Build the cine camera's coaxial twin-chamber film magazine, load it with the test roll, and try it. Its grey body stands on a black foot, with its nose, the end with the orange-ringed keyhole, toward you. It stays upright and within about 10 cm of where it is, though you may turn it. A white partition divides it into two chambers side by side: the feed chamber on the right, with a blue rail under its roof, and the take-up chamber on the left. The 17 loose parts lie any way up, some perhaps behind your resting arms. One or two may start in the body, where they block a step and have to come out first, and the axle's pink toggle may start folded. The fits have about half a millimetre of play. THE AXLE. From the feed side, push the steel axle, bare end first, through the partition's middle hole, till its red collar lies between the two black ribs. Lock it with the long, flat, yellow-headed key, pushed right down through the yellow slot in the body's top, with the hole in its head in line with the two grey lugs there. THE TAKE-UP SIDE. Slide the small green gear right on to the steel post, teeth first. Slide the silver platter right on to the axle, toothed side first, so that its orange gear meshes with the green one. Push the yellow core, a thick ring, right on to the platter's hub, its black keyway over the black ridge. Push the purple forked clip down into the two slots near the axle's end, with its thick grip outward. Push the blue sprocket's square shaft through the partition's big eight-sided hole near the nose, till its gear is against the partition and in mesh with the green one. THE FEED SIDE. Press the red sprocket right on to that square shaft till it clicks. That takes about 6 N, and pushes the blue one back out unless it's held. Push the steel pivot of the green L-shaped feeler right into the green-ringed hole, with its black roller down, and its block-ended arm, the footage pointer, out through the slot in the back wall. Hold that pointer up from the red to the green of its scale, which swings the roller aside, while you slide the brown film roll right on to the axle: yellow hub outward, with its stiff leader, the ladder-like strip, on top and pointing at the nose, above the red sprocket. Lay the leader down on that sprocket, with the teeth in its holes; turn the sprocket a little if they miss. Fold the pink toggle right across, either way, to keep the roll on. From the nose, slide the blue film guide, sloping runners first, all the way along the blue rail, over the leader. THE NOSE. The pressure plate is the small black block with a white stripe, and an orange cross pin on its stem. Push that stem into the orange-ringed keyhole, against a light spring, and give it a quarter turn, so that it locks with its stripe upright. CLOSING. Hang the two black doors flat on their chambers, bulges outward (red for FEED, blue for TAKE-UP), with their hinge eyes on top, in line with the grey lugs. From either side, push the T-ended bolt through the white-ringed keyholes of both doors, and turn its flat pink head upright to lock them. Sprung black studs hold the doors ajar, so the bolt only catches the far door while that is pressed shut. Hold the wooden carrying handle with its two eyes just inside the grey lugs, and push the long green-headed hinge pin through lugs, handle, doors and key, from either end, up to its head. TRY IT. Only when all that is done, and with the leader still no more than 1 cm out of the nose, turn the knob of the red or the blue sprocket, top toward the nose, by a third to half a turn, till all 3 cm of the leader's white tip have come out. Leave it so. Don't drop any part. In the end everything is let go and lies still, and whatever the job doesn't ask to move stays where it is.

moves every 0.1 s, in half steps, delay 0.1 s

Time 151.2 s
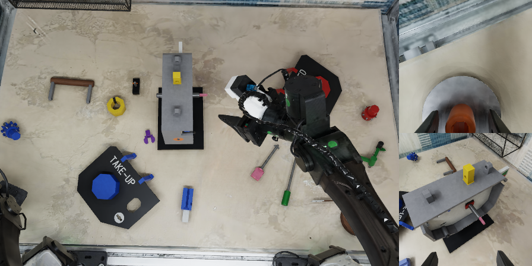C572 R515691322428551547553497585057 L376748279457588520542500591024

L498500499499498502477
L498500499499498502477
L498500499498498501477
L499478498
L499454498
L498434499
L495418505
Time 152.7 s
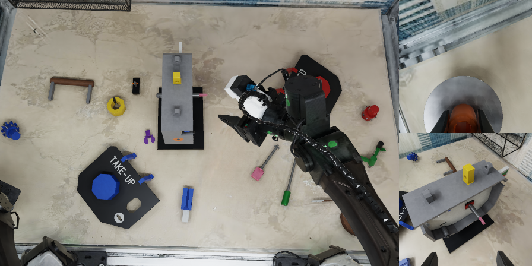C572 R515691322428551547553497585057 L376738278457588518541502591024

L497492503
L498496501
hold
hold
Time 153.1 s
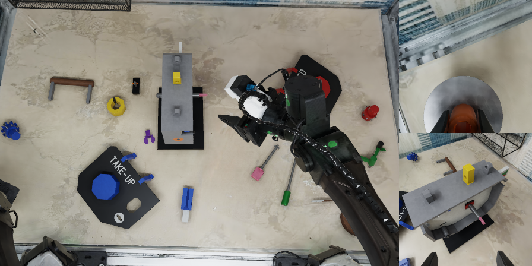C572 R515691322428551547553497585057 L376737279456588519541501591024

L509498529512504493490
L517496560524506486490
L521496570527506484490
L527496584532508480490
L531494591537506477490
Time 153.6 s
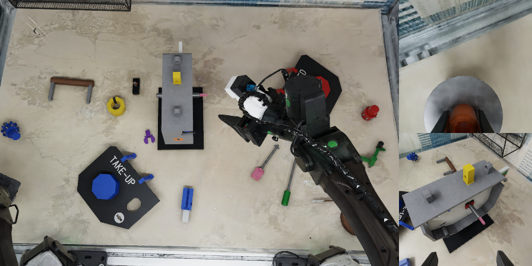C572 R515691322428551547553497585057 L379736285461588527543492590024

L528494582533506478490
L533490587536506474490
L537488593536506472490
L535488584533508476490
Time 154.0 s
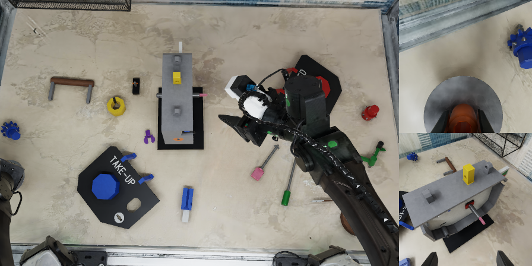C572 R515691322428551547553497585057 L383736296471588539543475587024

L541486586532508471490
L547484587534510468490
L543484578531510471490
L551482580531510469490
